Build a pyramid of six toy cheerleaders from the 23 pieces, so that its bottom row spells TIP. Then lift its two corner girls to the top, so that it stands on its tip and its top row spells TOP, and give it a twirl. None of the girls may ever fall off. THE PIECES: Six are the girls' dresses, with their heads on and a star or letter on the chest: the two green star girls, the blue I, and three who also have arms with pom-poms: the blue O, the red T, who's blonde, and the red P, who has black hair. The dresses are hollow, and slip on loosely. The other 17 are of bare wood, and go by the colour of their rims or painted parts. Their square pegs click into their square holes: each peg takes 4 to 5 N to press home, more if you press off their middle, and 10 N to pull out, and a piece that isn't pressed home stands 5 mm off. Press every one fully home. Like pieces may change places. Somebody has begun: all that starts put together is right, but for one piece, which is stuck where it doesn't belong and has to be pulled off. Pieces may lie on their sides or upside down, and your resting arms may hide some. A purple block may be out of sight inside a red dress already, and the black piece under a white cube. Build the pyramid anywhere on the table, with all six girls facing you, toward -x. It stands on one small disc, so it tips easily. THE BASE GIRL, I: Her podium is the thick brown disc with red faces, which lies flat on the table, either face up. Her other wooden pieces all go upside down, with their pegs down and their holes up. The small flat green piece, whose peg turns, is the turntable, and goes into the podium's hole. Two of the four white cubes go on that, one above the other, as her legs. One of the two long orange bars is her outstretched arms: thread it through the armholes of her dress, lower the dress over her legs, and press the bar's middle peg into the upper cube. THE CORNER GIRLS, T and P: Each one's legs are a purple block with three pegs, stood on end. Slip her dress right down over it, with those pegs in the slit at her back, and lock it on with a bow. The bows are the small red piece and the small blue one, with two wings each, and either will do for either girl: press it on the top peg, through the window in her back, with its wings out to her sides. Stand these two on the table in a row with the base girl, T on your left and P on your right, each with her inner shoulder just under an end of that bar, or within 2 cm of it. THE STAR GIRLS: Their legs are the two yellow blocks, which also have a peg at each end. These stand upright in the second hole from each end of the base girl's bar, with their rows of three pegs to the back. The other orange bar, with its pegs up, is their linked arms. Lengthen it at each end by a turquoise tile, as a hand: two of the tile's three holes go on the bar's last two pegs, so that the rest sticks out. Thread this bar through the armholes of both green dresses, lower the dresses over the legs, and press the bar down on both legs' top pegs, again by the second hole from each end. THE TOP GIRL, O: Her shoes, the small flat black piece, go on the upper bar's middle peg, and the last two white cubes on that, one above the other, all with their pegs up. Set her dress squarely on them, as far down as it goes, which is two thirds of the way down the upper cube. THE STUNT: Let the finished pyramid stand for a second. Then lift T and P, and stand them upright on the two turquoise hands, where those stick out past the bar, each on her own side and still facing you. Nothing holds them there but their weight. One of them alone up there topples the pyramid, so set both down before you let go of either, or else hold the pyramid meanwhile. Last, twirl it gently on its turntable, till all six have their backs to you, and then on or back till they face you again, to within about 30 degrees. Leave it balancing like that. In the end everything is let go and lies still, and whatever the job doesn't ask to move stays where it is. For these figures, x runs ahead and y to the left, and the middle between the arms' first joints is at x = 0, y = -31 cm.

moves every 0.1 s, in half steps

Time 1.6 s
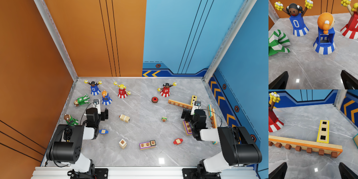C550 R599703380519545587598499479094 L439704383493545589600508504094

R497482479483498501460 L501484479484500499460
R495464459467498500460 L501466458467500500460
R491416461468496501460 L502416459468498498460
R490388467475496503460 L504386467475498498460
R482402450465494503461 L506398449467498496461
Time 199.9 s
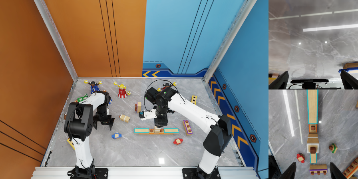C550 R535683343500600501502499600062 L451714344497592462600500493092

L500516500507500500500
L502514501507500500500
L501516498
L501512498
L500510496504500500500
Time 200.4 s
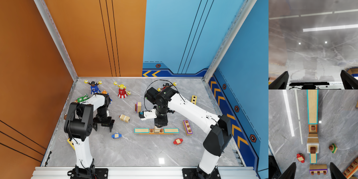C550 R535683343500600501502499600062 L450717343497592462600501493092

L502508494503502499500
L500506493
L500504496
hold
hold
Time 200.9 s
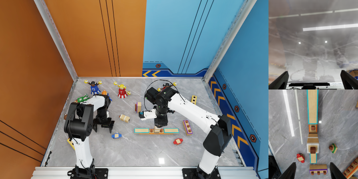C550 R535683343500600501502499600062 L450718342497592461600501493092

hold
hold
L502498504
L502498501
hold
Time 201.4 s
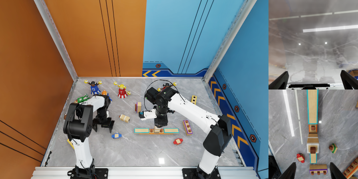C550 R535683343500600501502499600062 L450718342497593463600500493092

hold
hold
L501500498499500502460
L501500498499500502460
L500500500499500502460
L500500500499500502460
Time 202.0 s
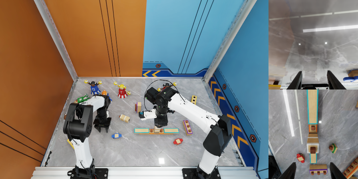C550 R535683343500600501502499600062 L450718342497593463600500493045

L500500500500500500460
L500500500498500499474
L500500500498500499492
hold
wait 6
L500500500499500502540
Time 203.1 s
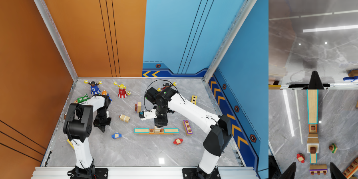C550 R535683343500600501502499600062 L450718342497593463600500493007

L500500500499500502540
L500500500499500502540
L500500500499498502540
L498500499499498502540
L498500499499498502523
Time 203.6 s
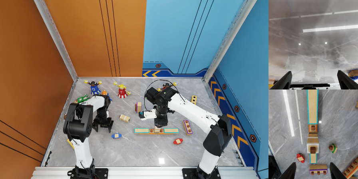C550 R535683343500600501502499600062 L450718342497593463600500493084

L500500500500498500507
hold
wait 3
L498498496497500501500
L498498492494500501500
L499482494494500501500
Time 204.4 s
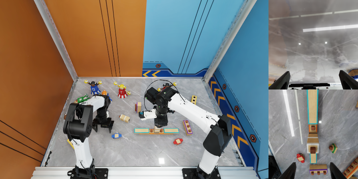C550 R535683343500600501502499600062 L450718341497593462600500493087

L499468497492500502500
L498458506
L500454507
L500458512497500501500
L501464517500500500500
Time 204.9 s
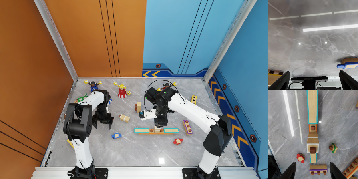C550 R535683343500600501502499600062 L451710345497593463600500493087

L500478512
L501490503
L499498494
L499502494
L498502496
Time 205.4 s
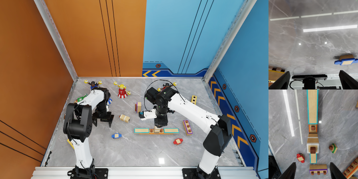C550 R535683343500600501502499600062 L451707346497593464600500493087

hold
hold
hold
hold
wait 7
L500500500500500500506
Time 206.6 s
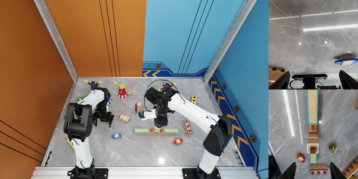C550 R535683343500600501502499600062 L451708346497593463600500493089

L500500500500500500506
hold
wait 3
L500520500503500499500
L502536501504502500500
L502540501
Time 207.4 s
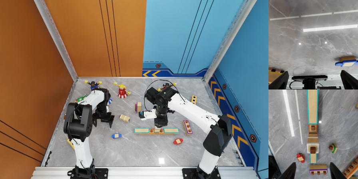C550 R535683343500600501502499600062 L451709346497593463600500493092

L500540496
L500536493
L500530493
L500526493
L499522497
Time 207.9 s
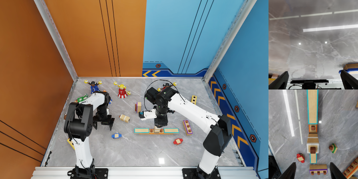C550 R535683343500600501502499600062 L451714344497593462600500493092

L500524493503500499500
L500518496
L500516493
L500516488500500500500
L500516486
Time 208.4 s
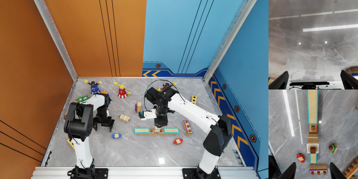C550 R535683343500600501502499600062 L450717343497592462600500493092

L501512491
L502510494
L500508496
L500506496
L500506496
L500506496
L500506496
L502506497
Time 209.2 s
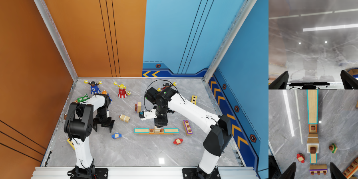C550 R535683343500600501502499600062 L450717342497592462600500493092

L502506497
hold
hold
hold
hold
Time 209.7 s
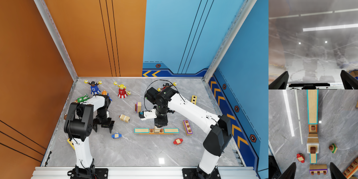C550 R535683343500600501502499600062 L450718342497592461600500493093

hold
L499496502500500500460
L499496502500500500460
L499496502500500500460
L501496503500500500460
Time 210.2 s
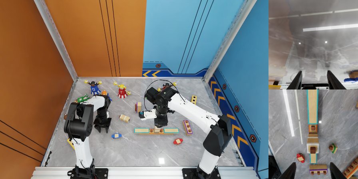C550 R535683343500600501502499600062 L450719342497592462600500493035

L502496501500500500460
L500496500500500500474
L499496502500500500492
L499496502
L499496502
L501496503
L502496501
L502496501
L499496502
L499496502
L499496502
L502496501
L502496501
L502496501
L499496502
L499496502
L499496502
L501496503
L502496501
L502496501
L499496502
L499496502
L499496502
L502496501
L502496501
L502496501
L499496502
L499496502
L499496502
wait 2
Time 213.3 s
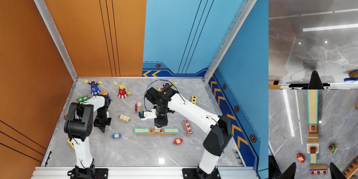C550 R535683343500600501502499600062 L450718342497592462600500493000

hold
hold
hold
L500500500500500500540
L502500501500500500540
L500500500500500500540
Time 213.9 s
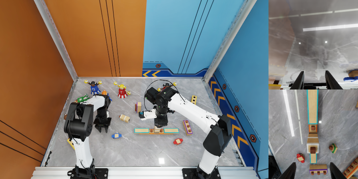C550 R535683343500600501502499600062 L450718342497592461600500493042

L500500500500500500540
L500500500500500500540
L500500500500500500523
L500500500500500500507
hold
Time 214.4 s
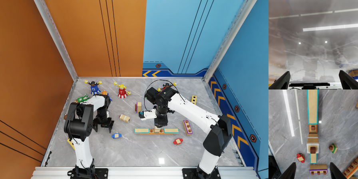C550 R535683343500600501502499600062 L450718342497592461600500493087

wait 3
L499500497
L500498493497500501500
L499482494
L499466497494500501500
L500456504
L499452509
